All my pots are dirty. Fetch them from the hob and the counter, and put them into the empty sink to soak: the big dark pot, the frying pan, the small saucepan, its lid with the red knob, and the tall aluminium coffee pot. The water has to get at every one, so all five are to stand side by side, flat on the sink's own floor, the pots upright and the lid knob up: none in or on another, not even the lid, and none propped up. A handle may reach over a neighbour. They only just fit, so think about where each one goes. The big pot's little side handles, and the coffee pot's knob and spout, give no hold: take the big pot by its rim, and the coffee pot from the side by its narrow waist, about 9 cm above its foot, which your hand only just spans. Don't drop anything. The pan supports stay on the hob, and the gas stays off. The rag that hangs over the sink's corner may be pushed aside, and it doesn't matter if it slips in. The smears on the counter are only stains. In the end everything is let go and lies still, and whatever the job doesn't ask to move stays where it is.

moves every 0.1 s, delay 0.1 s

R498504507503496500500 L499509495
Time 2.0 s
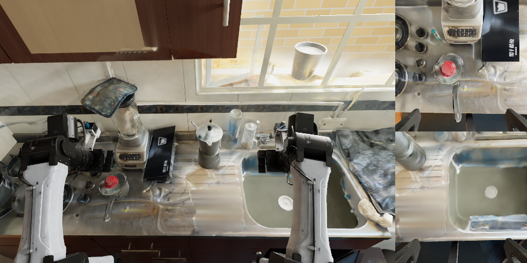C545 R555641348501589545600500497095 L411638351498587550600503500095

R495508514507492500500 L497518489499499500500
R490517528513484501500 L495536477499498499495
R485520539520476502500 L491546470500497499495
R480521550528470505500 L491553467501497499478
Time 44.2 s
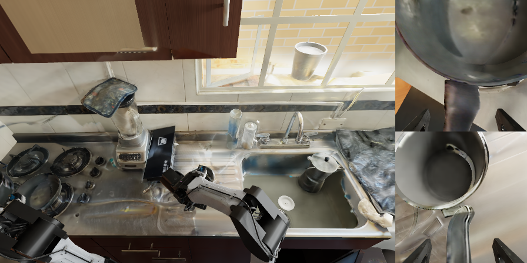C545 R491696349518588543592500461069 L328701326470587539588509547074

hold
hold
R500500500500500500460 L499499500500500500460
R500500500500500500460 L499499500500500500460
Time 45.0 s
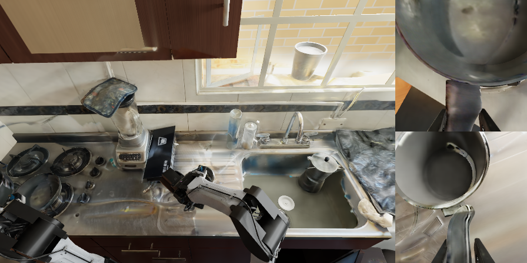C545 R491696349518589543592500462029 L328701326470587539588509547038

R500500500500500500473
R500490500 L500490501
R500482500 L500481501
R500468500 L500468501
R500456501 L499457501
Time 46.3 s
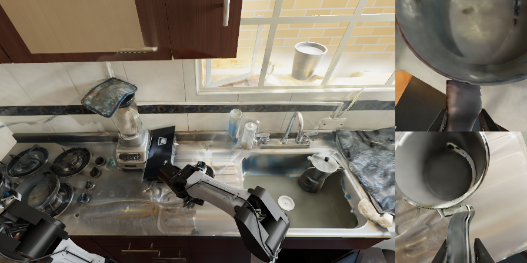C545 R491687348518590539592498462028 L329692324473589536588508547037

R501490505504501501490 L495490505503501503490
R503496504 L498497504
R502499503 L498501503
L498501502
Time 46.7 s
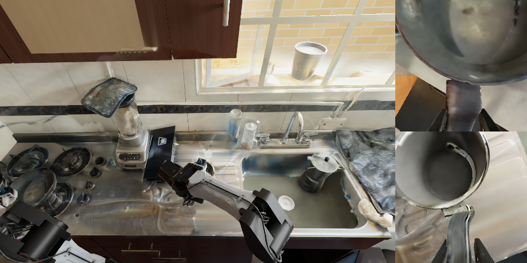C545 R491685349517589542592500462028 L328689325471588538588509547037

L498501501
L498502501
L499502501
L499503500
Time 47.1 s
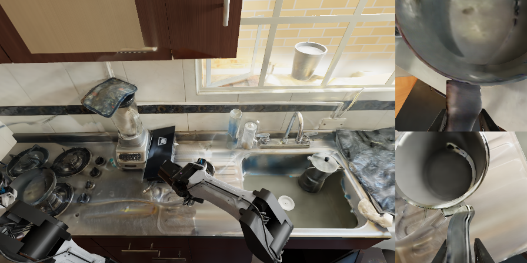C545 R491684349517589542592500462028 L328689326470587539588509547037

L500503500
L500503500
L500503500
L500503500
L500503500
L500503500
hold
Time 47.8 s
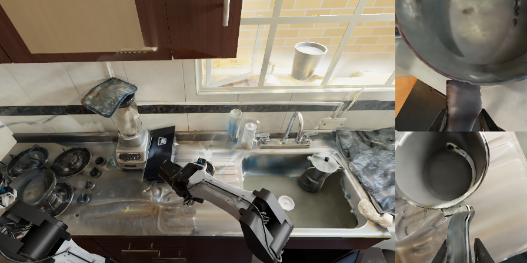C545 R491684349517589542592500462028 L328689326470587539588509547037

hold
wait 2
R502492500 L502494500
R505483501 L504488500
R518479504500501499490 L519481501500501500490
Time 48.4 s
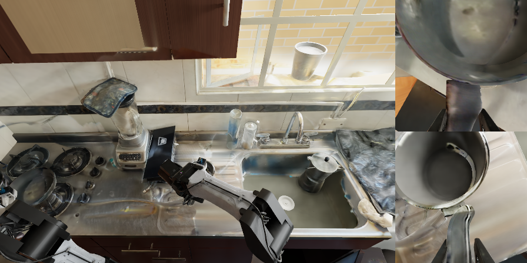C545 R491683350517589543592501461028 L327689326470587539588509547037

R532479505499502499490 L535475502500503500490
R556483507499504499490 L558467504500504499490
R571487508499504499490 L575463504499505499490
R582499507498505499490 L585467502498506497490
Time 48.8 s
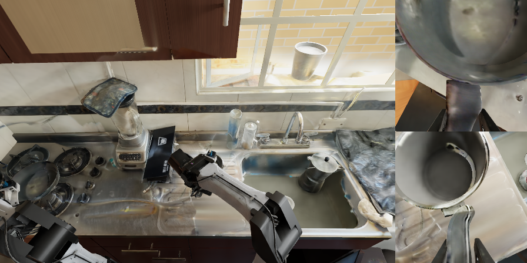C545 R506676354521588543588502453028 L338678330469585543590511542037

R582510506497504499490 L588473499497505495490
R576522507497503501490 L588482494496504494490
R571527508498502502490 L588487490494503494490
R567532511499501504490 L588493486494504494490
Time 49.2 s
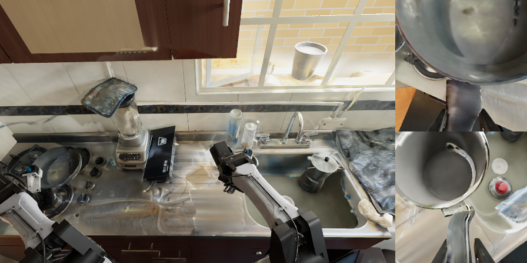C545 R538680355531588535579496439028 L365665334473583549594512531037

R565534515501501504490 L586496483493504495490
R561538524504500505490 L583503478493503495490
R559541531505499504490 L579509475492503496490
R555548541505497504490 L567514476492501497490
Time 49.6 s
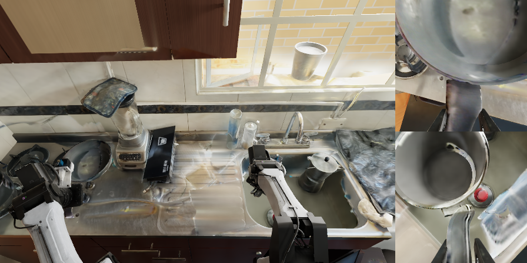C545 R565691356535589528570494429028 L395659333483583553598510517037

R553552546505496504490 L554516478492499498490
R549551550507495504490 L540515484492496499490
R547545554508495503490 L531514489493494501490
R541534556511495502490 L528512495495493503490
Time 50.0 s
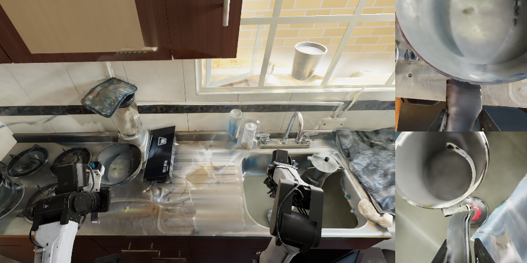C545 R585711362534592520567491426028 L417661331494586550600506503037

R537527555512495501490 L528510499497492505490
R527522546512495501490 L533509507498493505490
R519522537510495502490 L537507515500493506490
R507520527508494503490 L543504525502494506490
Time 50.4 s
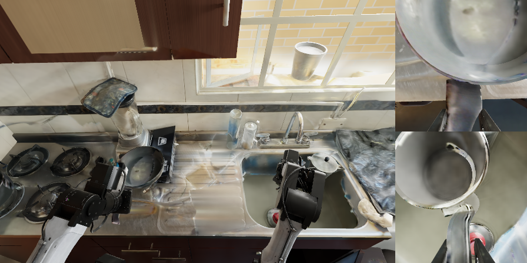C545 R597720372536590523565493425028 L435664331500589545600504493037

R500519522507494503490 L549499534506494506490
R495512519507494503490 L554500539509495505490
R495506518508494503490 L557501541511495504490
R494502517508495503490 L557509538511496504490
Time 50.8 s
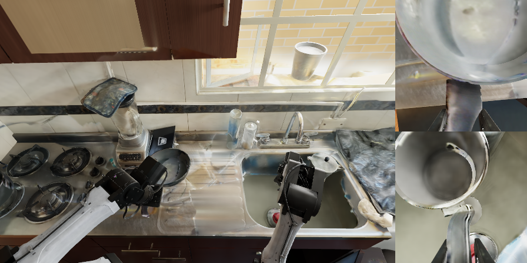C545 R599724374536590524566494425028 L458669338500592540599506486037

R494502516507495503490 L557514536511496504490
R493503513506495503490 L556520532511496504490
R493503513506495503490 L555523531512496504490
R494503511505496503490 L548525528512496504490
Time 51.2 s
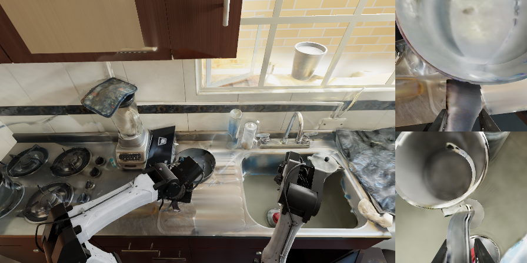C545 R599724376535589528567496426028 L482678344502592539598505482037

R494504507503497503490 L540525527512496504490
R495504502 L524523524512495504490
R497503499 L511522522512495505490
R498502498 L498518519512494505490
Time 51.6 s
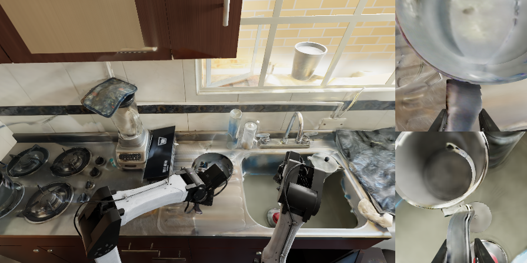C545 R598724378532589532569501428028 L497690346504592540598504480037

R499502498 L490517517512494506490
R499501498 L484512514511494508490
R500501498 L481508512510495509490
R500501498 L481503511509495509490
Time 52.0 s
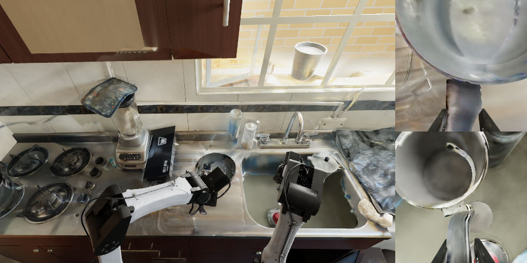C545 R597724378532589532569501428028 L499694348506591542598502482037

R500501498 L480502510509496509490
L480502509509496510490
L479502509508496510490
L480500508508496510490
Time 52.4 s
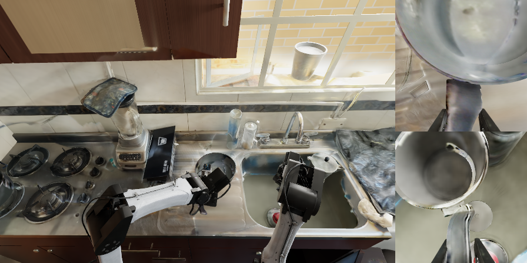C545 R597725378532590531569501428028 L498695349505590543598503482037

L484498508507496508490
L487496508506497506490
L490497506505497505490
L492498504503498504490
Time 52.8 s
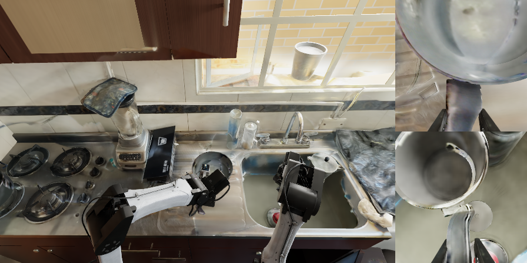C545 R597725378532590531569501428028 L496694350500588548598508485037

L494498502502499503490
L497499500
hold
hold
